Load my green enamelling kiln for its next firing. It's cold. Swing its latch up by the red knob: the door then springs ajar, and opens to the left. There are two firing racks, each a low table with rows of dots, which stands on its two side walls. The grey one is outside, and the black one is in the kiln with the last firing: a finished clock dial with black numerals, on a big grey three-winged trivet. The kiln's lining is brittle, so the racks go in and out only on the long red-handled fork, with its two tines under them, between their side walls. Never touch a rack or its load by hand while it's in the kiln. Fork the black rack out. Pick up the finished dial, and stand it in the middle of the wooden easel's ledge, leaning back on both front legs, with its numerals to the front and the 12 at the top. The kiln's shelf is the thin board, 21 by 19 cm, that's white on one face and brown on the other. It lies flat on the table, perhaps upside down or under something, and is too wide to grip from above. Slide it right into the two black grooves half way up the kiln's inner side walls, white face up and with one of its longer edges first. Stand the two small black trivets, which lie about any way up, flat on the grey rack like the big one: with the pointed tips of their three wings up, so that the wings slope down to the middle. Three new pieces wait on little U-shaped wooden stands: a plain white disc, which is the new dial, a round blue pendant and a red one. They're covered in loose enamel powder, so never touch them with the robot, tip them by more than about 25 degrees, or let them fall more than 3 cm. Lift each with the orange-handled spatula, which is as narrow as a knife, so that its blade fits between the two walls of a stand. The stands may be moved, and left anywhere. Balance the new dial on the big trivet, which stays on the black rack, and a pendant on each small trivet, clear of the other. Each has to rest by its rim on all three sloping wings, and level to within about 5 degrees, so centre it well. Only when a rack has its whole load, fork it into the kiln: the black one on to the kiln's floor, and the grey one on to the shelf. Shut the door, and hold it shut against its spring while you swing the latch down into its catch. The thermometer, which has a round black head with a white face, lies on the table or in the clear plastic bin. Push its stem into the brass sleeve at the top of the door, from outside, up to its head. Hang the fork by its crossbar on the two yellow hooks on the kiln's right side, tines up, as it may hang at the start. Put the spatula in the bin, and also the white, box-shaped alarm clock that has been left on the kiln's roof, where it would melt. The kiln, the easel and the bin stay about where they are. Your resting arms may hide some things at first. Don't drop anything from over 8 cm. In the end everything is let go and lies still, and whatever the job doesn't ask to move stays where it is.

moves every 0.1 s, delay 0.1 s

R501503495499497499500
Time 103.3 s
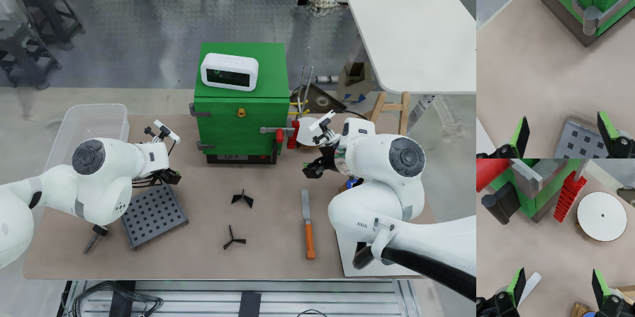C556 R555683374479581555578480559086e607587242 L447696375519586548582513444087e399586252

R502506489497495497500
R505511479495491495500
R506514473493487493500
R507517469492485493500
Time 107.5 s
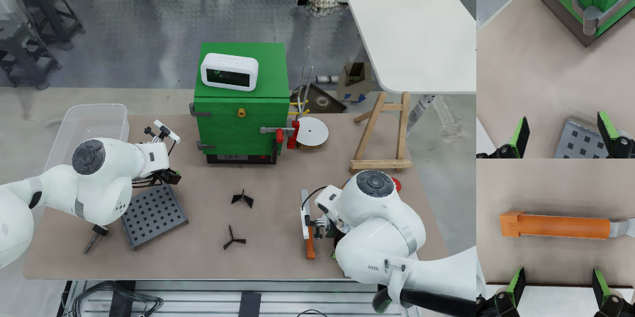C556 R569721325500600500498500600086e616588240 L447696375519586548582513444087e399586252

R520500500
R524500499
R525500499
R525500499
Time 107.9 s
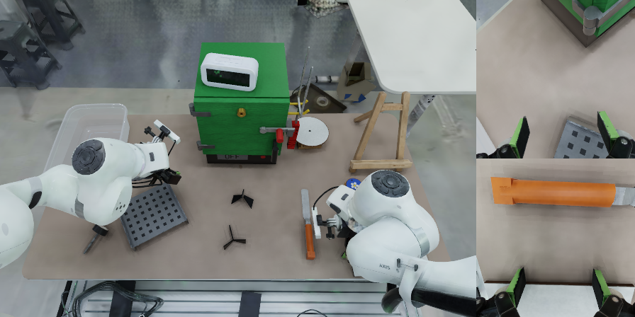C556 R577721325500600500498500600086e618588236 L447696375519586548582513444087e399586252

R525500499
R524500500
R524500500
R525500499
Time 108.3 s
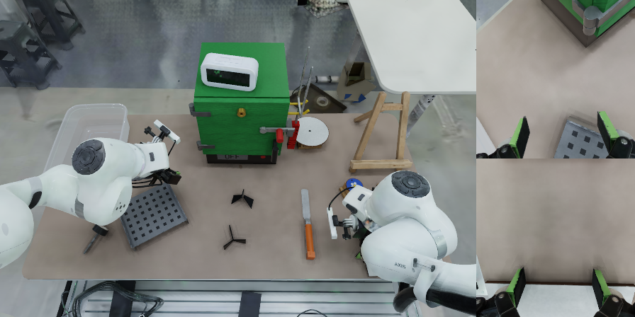C556 R587721325500600500498500600086e619590232 L447696375519586548582513444087e399586252

R523500499
R515500499
R511500499
R511500499
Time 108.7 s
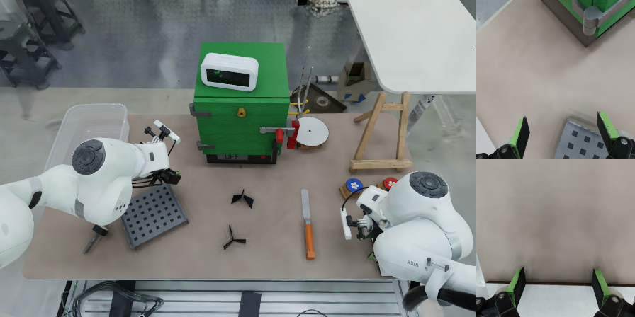C556 R594721324500600500498500600086e620591229 L447696375519586548582513444087e399586252

R514500499
R511500499
R506500500
R506500500
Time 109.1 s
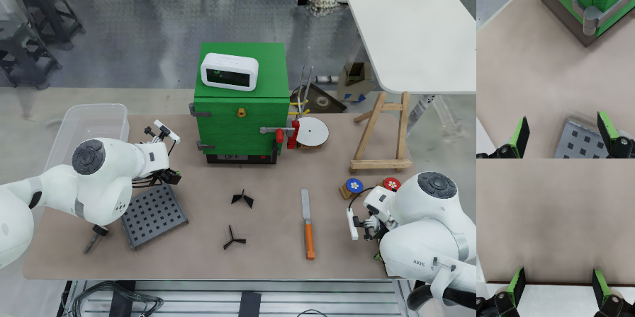C556 R598721324500600500498500600086e620591227 L447696375519586548582513444087e399586252

R508500500e506502497
R509500500e506503496
R507499499
R503499499
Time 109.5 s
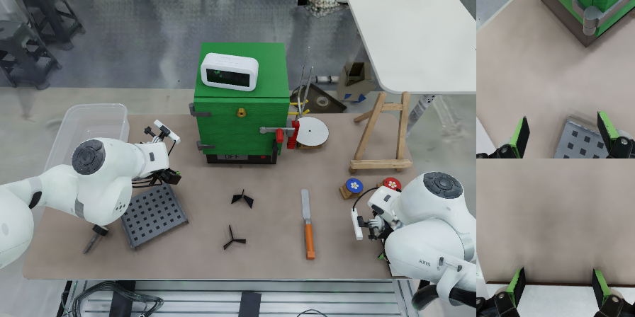C556 R601721324500600500498500600086e621592227 L447696375519586548582513444087e399586252

R502500500
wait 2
R497496500
R492491500
R491479499
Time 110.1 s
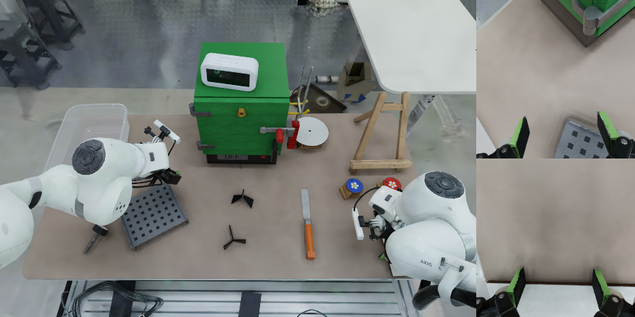C556 R600720324500600500497500600086e622593224 L447696375519586548582513444087e399586252

R493471498
R498474498
R498482498
R497493499
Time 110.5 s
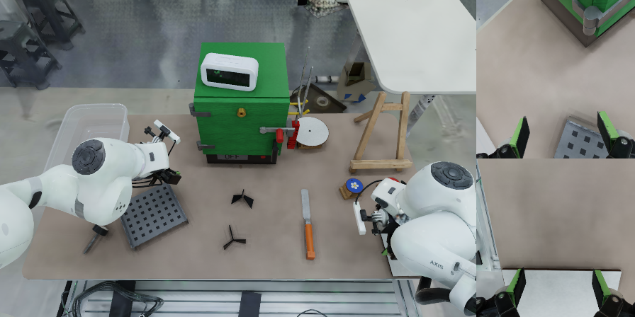C556 R599710324500600500498500600086e624596218 L447696375519586548582513444087e399586252

R497497500
hold
hold
hold
R507498498498503502460 L500500498499497500460
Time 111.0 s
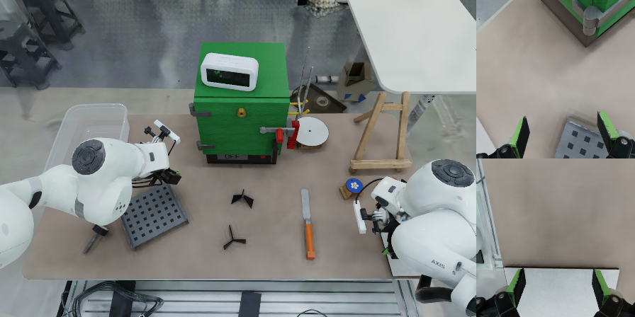C556 R598709324500600500498500600086e625596217 L447696375519586548582513444087e399586252

R515496497496504504460 L501501497497495499460
R527492495494506506460 L502501494496492499460
R532491494492507508460 L502500494495489499460
R527492494493506507463 L501500494495491500460
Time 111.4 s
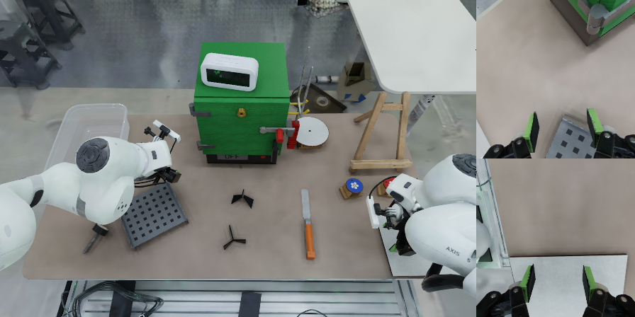C556 R608707322492599492506508599055e624596217 L447697373515588545588509454056e400586251

R527493496493506507472 L501499494495491500466
R528494495491508507482 L501500493494488499475
R528494496492507507491 L502500493495490500484
R528493497492507508500 L502500493495489500493
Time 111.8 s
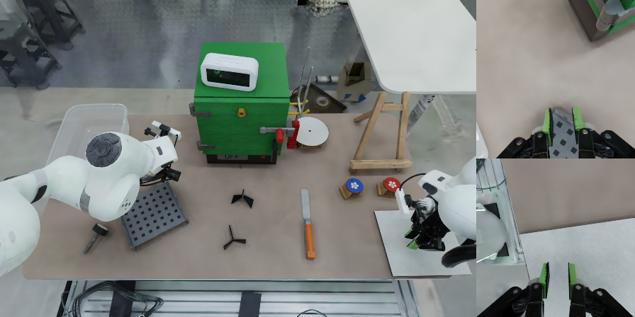C556 R620704320480597483516520597027e624595220 L449697370510591540594505466021e403586250

R528494495491509509500 L500501492494486499500
R525495497493506507500 L501501494495491500500
R523495499493506508500 L502499494495491499500
R522497497490509509500 L501501492493486498500
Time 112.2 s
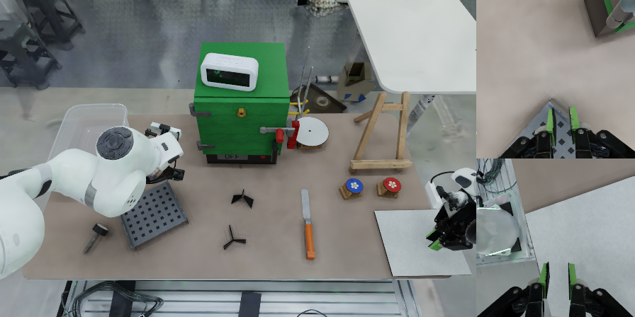C556 R628702318468591476523533592028e624592230 L449698368505594534598501482021e404586249

R534497497488511512500 L503502490492484499500
R532496500488510511500 L505501491492485499500
R525498501488510511500 L504502491492485499500
R526499501489511511500 L503502491492484498500
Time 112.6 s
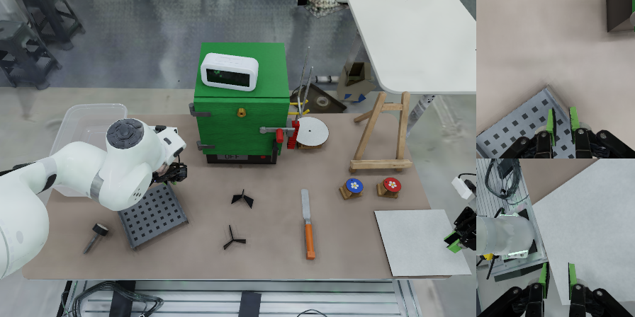C556 R641702316449579467531552579028e622589250 L450699363501597523600498506021e405586250

R525500501489511512500 L503502491492484498500
R523500502489510512500 L504502490492485498500
R521502504489510511500 L504502491492485499500
R520503504489511511500 L504501491492485499500
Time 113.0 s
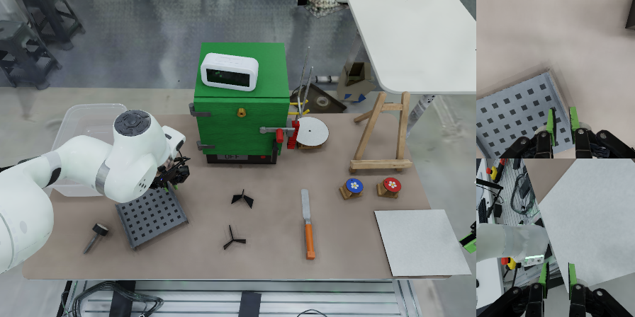C556 R651702316432564465533570564028e619594281 L451700359499599512596497529021e406586253

R519502503490511511500 L504501491492485499500
R518502503490511512500 L504502492493486498500
R514505506489511511500 L503501494495490499500
R513507506489511511500 L502501496496494499500
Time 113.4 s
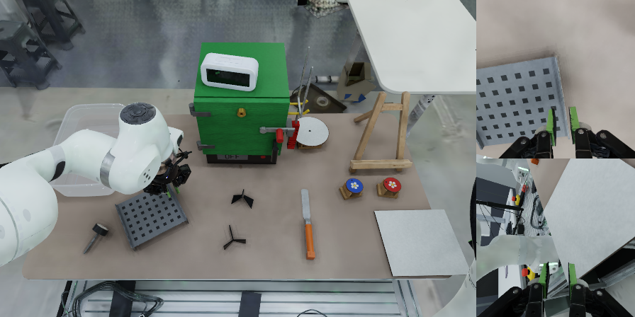C556 R657704317417546469529584546028e624608303 L452701355500600502588499548021e407586255

R512508507489511511500 L501500498498497500500
R511507508489511511500
R509509509489511511500
R506511509489511511500
